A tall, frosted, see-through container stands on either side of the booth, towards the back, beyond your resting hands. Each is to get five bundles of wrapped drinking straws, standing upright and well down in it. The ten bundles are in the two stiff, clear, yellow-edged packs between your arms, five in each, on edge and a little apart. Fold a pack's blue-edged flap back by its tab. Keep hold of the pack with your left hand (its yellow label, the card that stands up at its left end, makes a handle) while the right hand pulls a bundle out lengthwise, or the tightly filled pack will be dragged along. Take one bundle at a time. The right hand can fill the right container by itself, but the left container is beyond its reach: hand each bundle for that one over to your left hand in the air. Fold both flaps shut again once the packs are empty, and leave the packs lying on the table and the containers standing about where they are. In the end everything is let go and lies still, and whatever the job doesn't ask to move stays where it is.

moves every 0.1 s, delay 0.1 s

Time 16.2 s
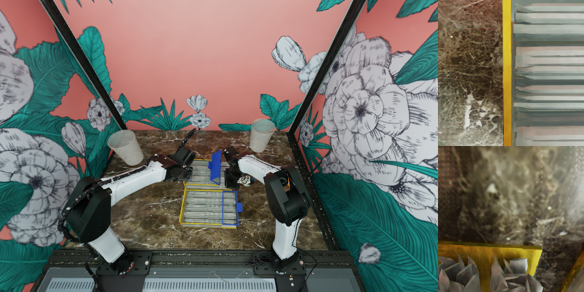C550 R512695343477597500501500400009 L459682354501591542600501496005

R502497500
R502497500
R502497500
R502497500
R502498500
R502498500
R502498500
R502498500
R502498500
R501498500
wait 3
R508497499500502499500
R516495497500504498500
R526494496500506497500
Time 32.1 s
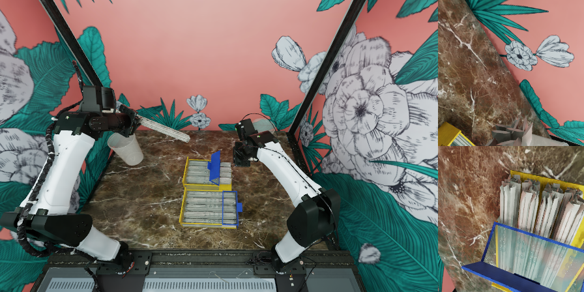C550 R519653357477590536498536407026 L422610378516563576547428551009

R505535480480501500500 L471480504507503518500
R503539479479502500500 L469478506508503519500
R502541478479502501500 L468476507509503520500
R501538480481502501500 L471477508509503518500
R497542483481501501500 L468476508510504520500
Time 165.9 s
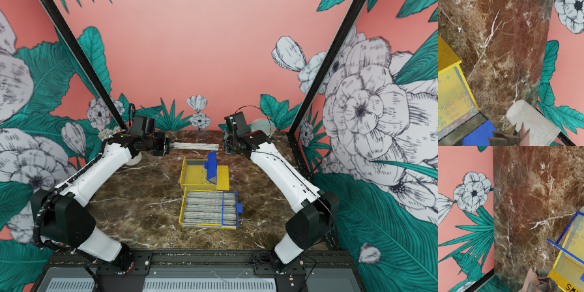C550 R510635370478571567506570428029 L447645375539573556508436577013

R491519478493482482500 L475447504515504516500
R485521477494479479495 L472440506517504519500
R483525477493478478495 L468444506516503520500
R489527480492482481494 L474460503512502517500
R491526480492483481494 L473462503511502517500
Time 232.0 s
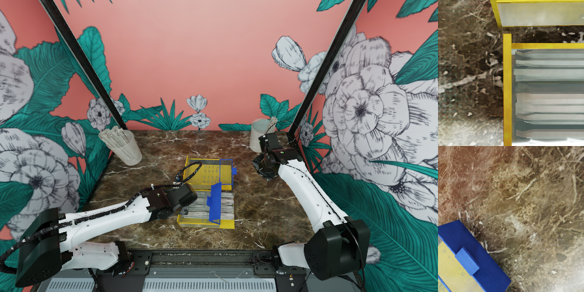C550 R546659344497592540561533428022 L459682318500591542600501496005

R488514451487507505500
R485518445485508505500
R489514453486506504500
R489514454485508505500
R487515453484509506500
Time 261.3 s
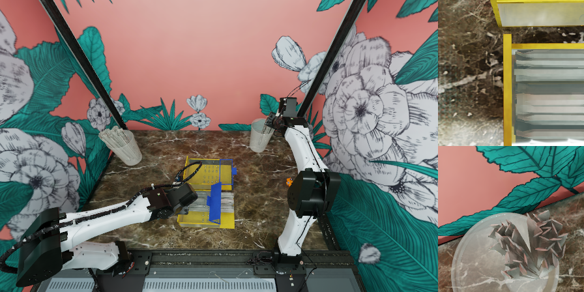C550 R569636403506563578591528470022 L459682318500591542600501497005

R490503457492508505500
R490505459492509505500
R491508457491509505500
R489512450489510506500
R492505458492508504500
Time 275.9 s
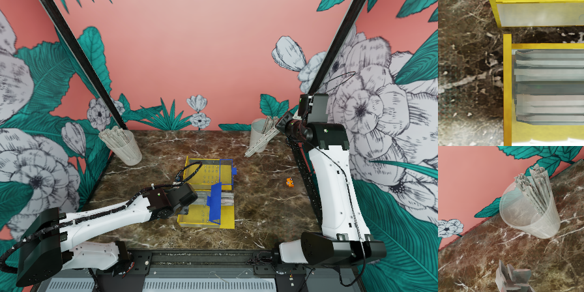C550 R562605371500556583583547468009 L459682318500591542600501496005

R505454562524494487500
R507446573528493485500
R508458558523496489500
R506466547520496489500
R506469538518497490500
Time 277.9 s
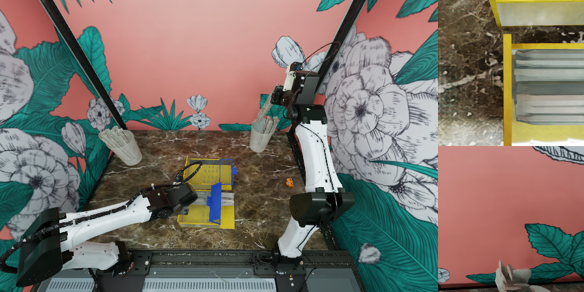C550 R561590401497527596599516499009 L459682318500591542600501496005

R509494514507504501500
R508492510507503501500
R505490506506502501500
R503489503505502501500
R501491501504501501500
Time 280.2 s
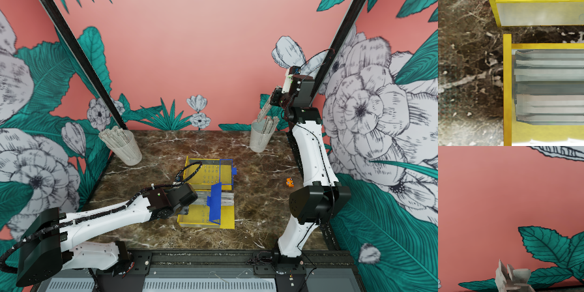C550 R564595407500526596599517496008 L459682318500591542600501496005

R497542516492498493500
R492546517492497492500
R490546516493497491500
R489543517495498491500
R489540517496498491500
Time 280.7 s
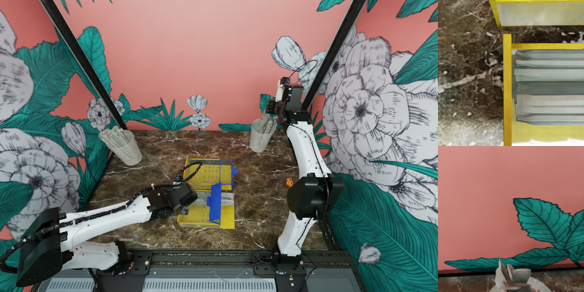C550 R563612411500538592599510496008 L459682318500591542600501496005

R491538516497499491500
R494539515498499491500
R495542514498500492500
R496539513499500493500
R497538512501500494500
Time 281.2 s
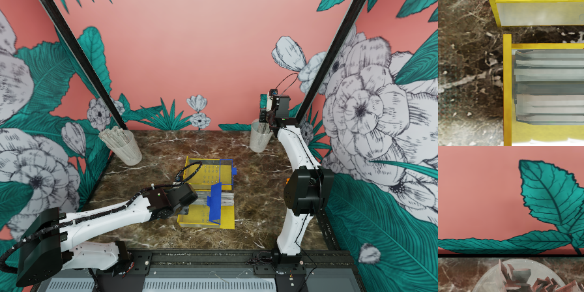C550 R560632415502546589600500497008 L459682318500591542600501496005

R499536509502499496500
R500529508503499497500
R499520508504499498500
R508509508505500501500
R517503507505501504500
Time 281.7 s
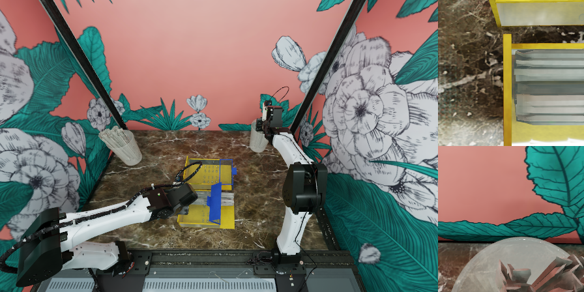C550 R560644415503547588600498498008 L459682318500591542600501496005

R519503505504500507500
R522504504503500509500
R514505503502500507500
R505504502501499504500
R499504502500498502515
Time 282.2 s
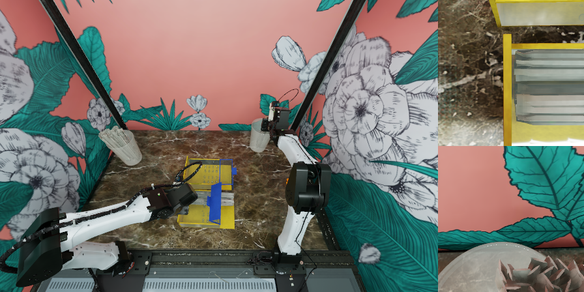C550 R567644416502544590600505495008 L459682318500591542600501496005

R498504502500498502515
R498504502500498501510
R499504502
R499504502
R500504502
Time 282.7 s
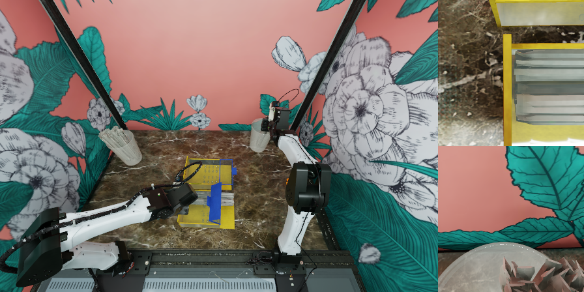C550 R566644416501544590600506496022 L459682318500591542600501496005

R500487503495505505500
R499470504490510509500
R499456498486514512500
R502452488483517514500
R499479465480516513500
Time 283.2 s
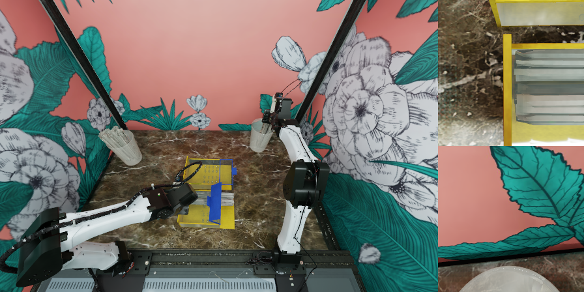C550 R567633420503547588598515489022 L459682318500591542600501496005

R497509449477515512500
R496532437474514511500
R496520447481511508500
R493501450488510507500
R489493452493511506500
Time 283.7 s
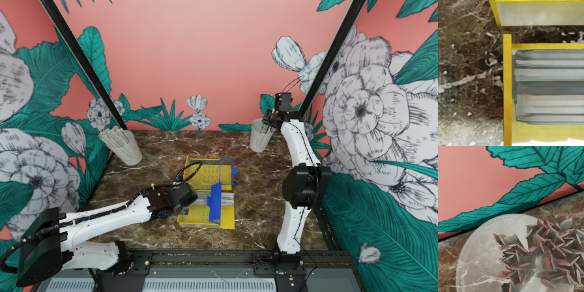C550 R566638407506568573592525469022 L459682318500591542600501496005

R485498448492512507500
R488497458493510505500
R489500459493510505500
R491505457492511506500
R488510450489512507500
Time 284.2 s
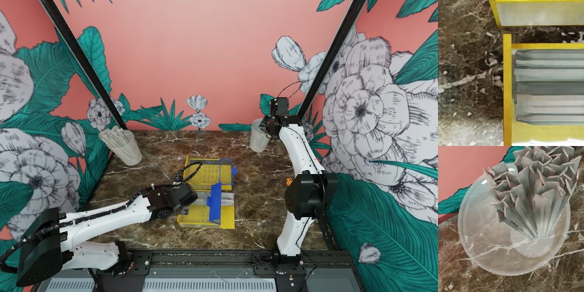C550 R561642393507575565585530456022 L459682318500591542600501496005

R489503458492510505500
R490501459493510505500
R490505455492511505500
R489510449490512506500
R491505457491510504500
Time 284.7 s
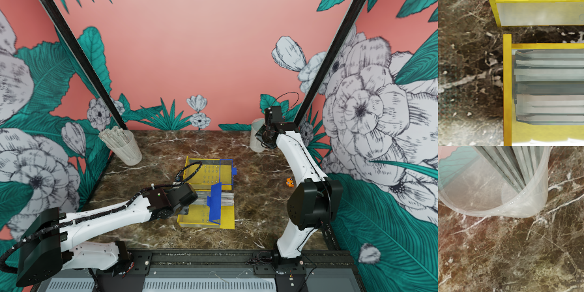C550 R555649380505583556576533444022 L459682318500591542600501496005

R490505458491510505500
R490507457491510506500
R487512449489510507500
R489508455490508505500
R488507456490509506500
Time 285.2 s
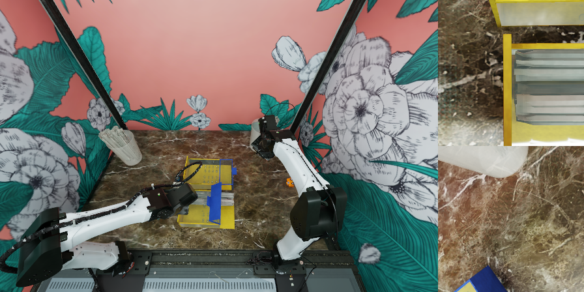C550 R550654369504588548567533434022 L459682318500591542600501496005

R488509455490509507500
R486515448487510508500
R489510455489508506500
R488509456489509506500
R487511454489510507500
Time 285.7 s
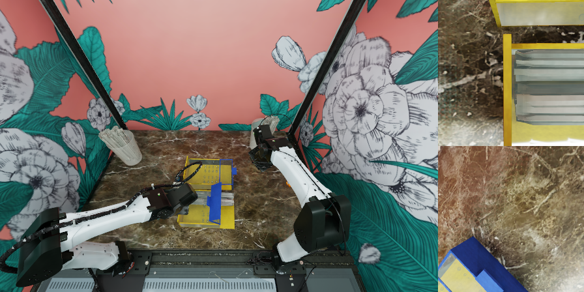C550 R545660357499592539556532424022 L459682318500591542600501496005

R484515447487510508500
R489510457489508506500
R488509459488509506500
R486511459487510507500
R485513456486510507500
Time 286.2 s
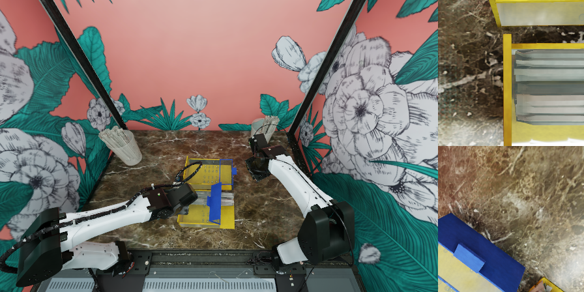C550 R538667345492595529543529414022 L459682318500591542600501496005

R480515454484512510500
R477514455484514511500
R482510463486511509500
R482510466486511509500
R484509471486512508500
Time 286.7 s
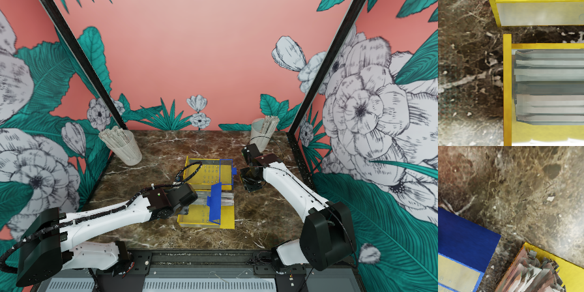C550 R530673334483597517528521406022 L459682318500591542600501496005

R484511470486511507500
R485510472487509506500
R488509474488508505500
R491507477489506504500
R493506478490505503500
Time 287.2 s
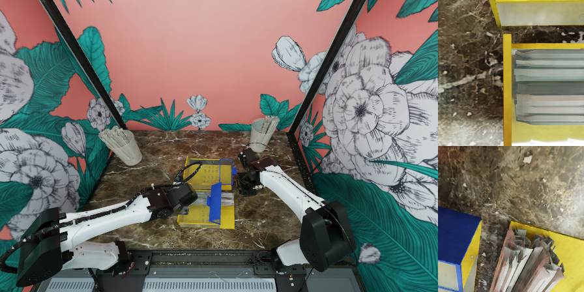C550 R523678328474596509513513402022 L459682318500591542600501496005

R494505479490504502500
R495505479491503501500
R496505479491503501500
R497506479491502500500
R499505480491502500500
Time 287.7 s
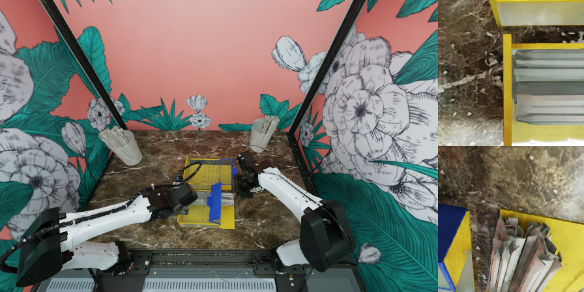C550 R520679326469595507507509401022 L459682318500591542600501496005

R500503482493500499500
R502503483493500498500
R503503484494499497500
R504502484494499497500
R504502484494498497500
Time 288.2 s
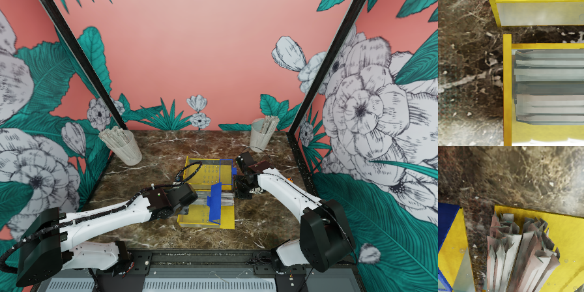C550 R519679326468594506505508400022 L459682318500591542600501496005

R505502485494499497500
R505502487495499497500
R504501490496499498500
R503500494
R502499497
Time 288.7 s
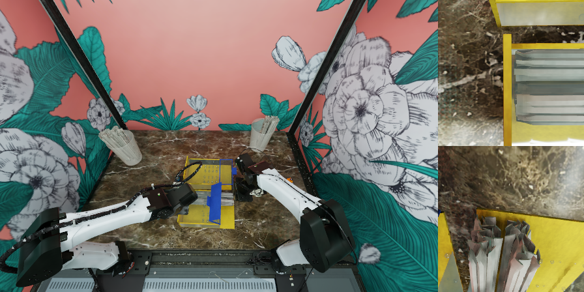C550 R519680322470595500506502400022 L459682318500591542600501496005

hold
hold
R499499502
R499499502
R499499502
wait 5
R500500502500502504500
R500500502500504509500
R499502501499505511500
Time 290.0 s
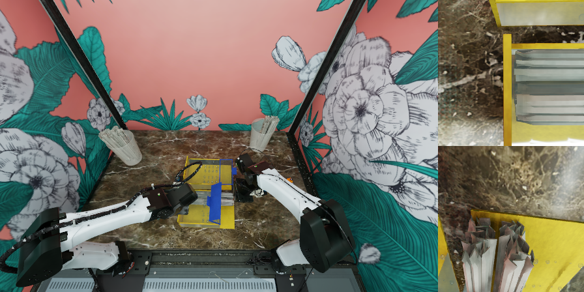C550 R519680321468595500506502400022 L459682318500591542600501496005

R499504501498505511500
R491508501498502508500
R486512500498501505500
R484520501498500503500
R484527501
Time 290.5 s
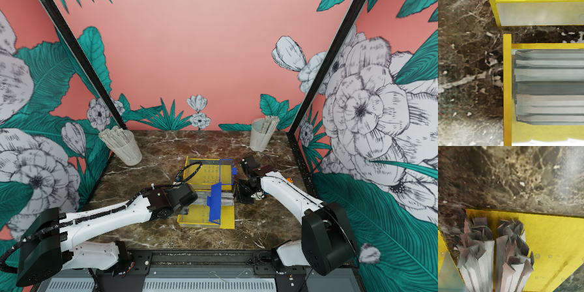C550 R518683321460592500503501400022 L459682318500591542600501496005

R486529502
R488525503
R490519504
R492516504
R493515503
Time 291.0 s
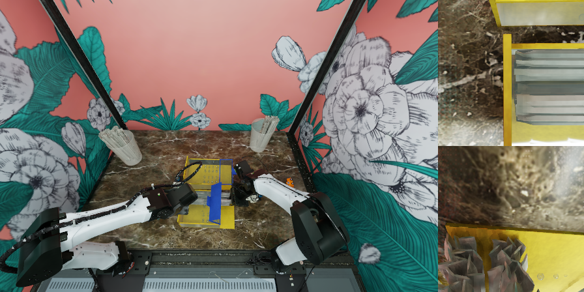C550 R514690321460591498504500400022 L459682318500591542600501496005

R494515502
R494515501
R495514501
R496511501
R498508501
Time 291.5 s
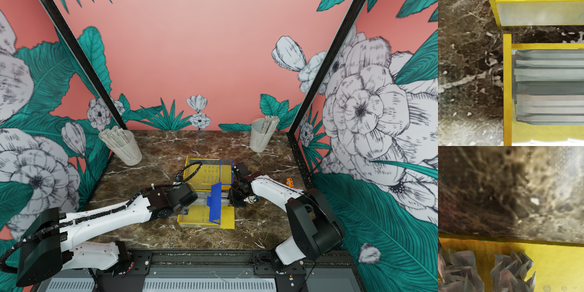C550 R512694321459591499504500400022 L459682318500591542600501496005

R499507500499502500495
R499507500499502500495
R499506500499502500492
R499505501499501500492
R499504501499501500493
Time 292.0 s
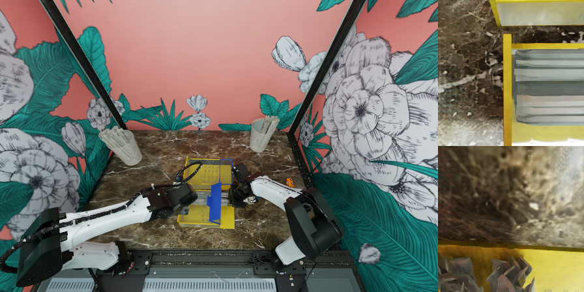C550 R512695321459591499502500400013 L459682318500591542600501496005

R499503501500500500494
R499503501500500500495
R500503501500500500495
R500502500500500500495
R500502499500500499495
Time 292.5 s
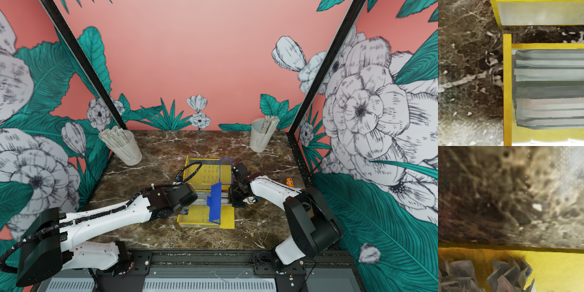C550 R512695322458591499502500400008 L459682317500591542600501496005

R500502499499500499506
R501502499
R502500499500500498500
R503499499500500496500
R503499499500500496500
R503499499499500496500
R502498498499500496500
R502498498499499496500
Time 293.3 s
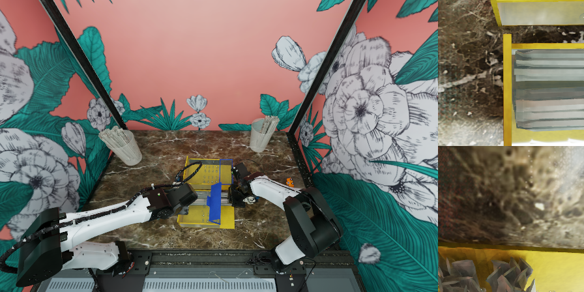C550 R512695322459591500502500400008 L459682317500591541600501497005

R503499498499500497500
R503499498
R503499498
R502499498
R502499499
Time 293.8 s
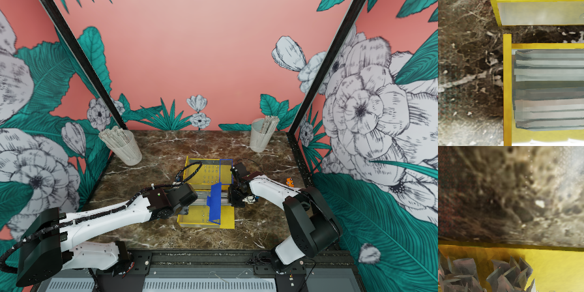C550 R512695322460592499502500400008 L459682317500591541600501497005

hold
hold
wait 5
R509498499500501499500
R516498498
R527496497501503498500
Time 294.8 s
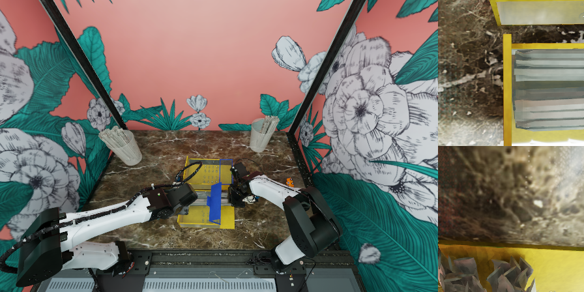C550 R512695322461592499502499400008 L460682317501591541600501496005

R538495497501505497500
R547496496501506496500 L496500500
R553499496501505494500 L492500499500497503500
R546504496500504493500 L487501498499497505500
R551506494499503492500 L483502497499497507500
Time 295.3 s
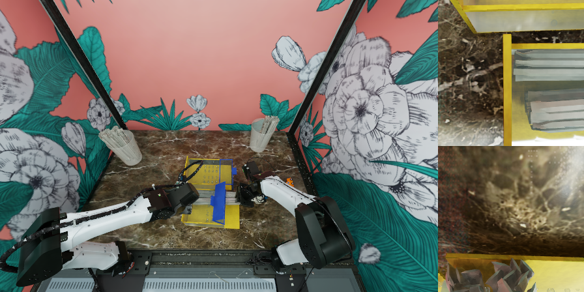C550 R523690321457590502497500400008 L465681318509590543599494492005

R556507494499502492500 L479503497498496508500
R550507495501501492500 L479503497498496508500
R553505497502500490500 L478504497498496509500
R556504500504500489500 L476504497498495509500
R552503502504500489500 L476504497498495509500
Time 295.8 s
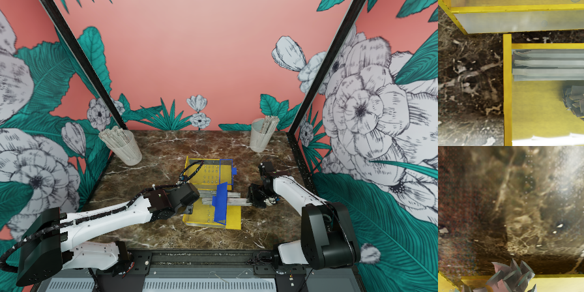C550 R536690320455590500495497400008 L466681318511590543599492491005

R555504502504499488500 L476504498499495510500
R559506503504499487500 L474504498499494510500
R557506504504498487500 L475504498499494510500
R560506506504498487500 L474503499499494510500
R562506507505497487500 L475503499499494510500
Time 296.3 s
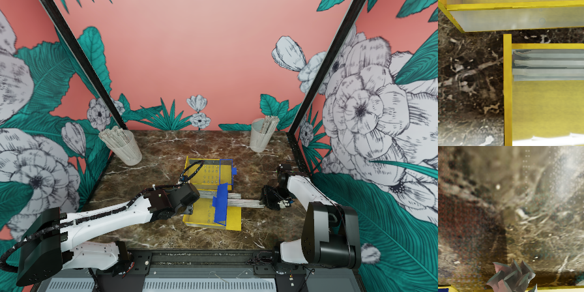C550 R551690317457590499493496400008 L465681317509591542599494491005

R553504509505497488500 L480502500500495507500
R541489511512492487500 L490500501501497503500
R527475511517487486500
R517460517521485484500 L503499501
R511449523523484483500 L503500501
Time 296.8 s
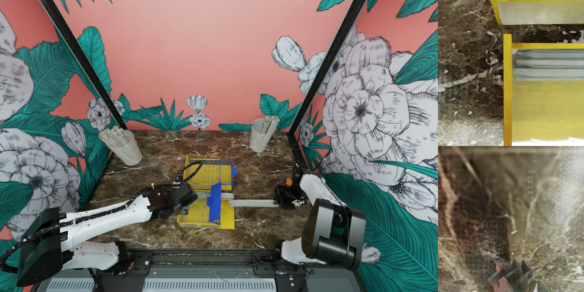C550 R565688318470595504497504400007 L459682317500591541600502496005

R504443530523485483500 L502500500
R499442532522485484500 L503500500
R498441532522486484500 L502500500
R498440533522487485500 L502500500
R499438534523488484500 L503500500
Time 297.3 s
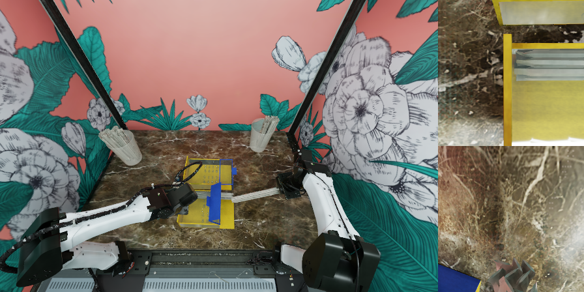C550 R566666327487596524519526405007 L459682317500591541600502497005

R499437535524488484500 L503500500
R499437536524488484500 L503500501
R499437538523488484500 L502500501
R498435541525487484500 L502500501
R498434544526487484500 L502500501
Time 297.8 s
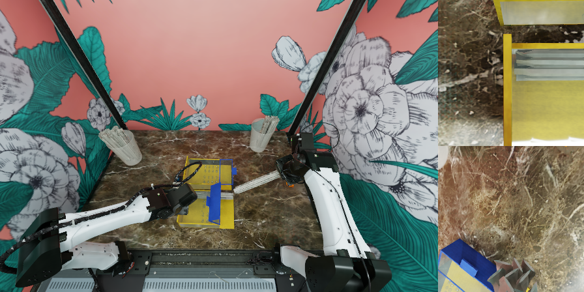C550 R564645338499590543540540417007 L459682317500591541600502497005

R498436546526487484500 L502500501
R498434550527487483500 L502500501
R498432555529487483500 L502500501
R497430558530487483500 L502500501
R497430562531487483500 L502500501
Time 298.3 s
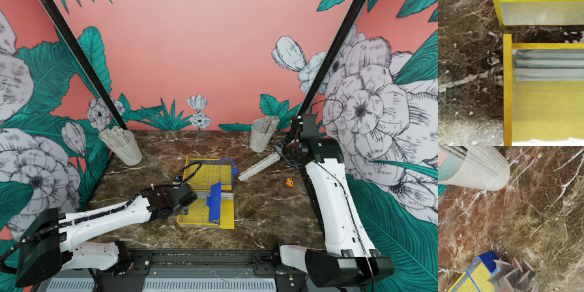C550 R563624352506578563562546437007 L459682318500591542600501497005

R498444549526490488500
R497443551527490488500
R495439555528488488500
R495443549526490490500
R493438554529488490500
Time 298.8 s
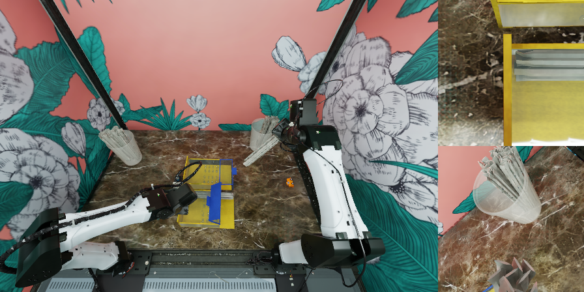C550 R563613367508565575576545453007 L459682318500591542600501496005

R495436557530488488500
R495440549527490491500
R497436554529489490500
R496434556530488489500
R496438547528489491500
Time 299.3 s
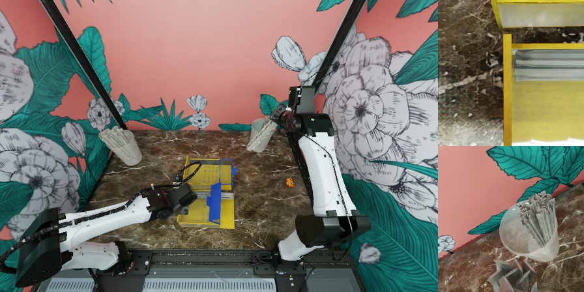C550 R562604383506553584586540469007 L459682318500591542600501496005

R496435551530488490500
R495442543528489489500
R494442542528490488500
R494450534526492489500
R494452528524493491500
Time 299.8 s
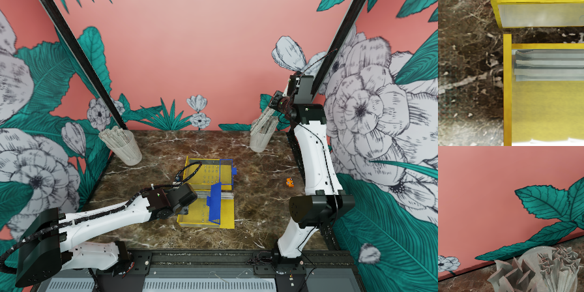C550 R561598396503542591593533482007 L459682318500591542600501496005

R495453520523494494500
R496454517523495494500
R497456515522495493500
R497461516522496492500
R498466516520496492500
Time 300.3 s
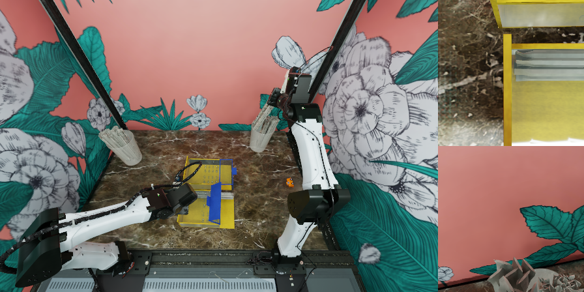C550 R561595402502535594596525488007 L459682318500591542600501496005

R498469516520496492500
R499467516520497492500
R498466513520497494500
R499464510518498496500
R499464508517498498500
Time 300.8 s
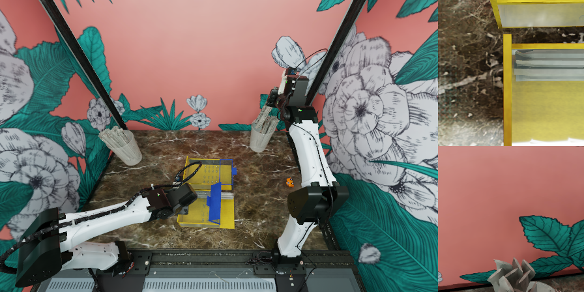C550 R561597405502530595598517492007 L459682318500591542600501496005

R498464507517498499500
R498464506516498500500
R498465506516498500500
R498468505515498500500
R499471505513499500500
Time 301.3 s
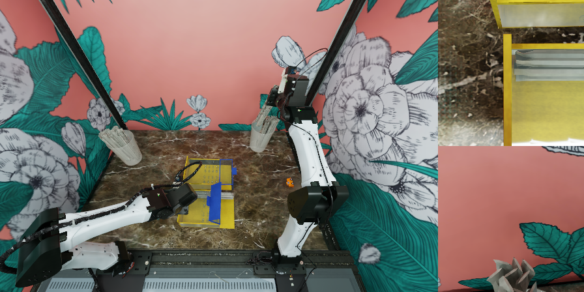C550 R561595406502527596598516493008 L459682318500591542600501496005

R499475503511499501500
R499478502509499501500
R500482501508499501500
R500486500506500500500
R501491499503500500500
